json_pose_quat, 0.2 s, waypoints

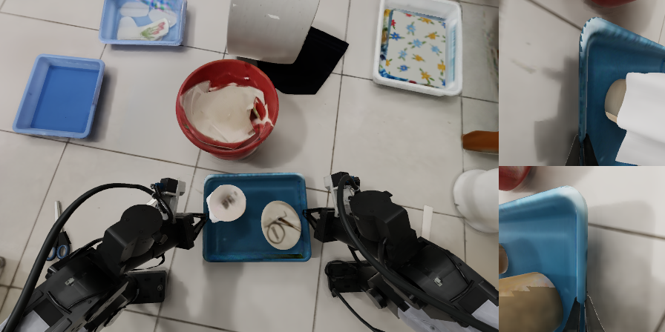R 170 -157 69, 28 47 -83, -3 -87 -50, 3. L 169 103 69, 27 -60 -76, 0 -79 62, 2. Camera 203 -1 557, 19 -3 -98, -4 -100 2
{"right": {"position": [0.170, -0.157, 0.069], "rotation": [0.254, -0.957, 0.050, -0.134], "gripper": 0.003}, "left": {"position": [0.169, 0.103, 0.069], "rotation": [0.324, 0.936, 0.044, 0.128], "gripper": 0.002}}

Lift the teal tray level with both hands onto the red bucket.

{"right": {"position": [0.172, -0.155, 0.122], "rotation": [0.261, -0.954, 0.049, -0.139], "gripper": 0.000}, "left": {"position": [0.171, 0.104, 0.122], "rotation": [0.323, 0.936, 0.046, 0.133], "gripper": 0.000}}
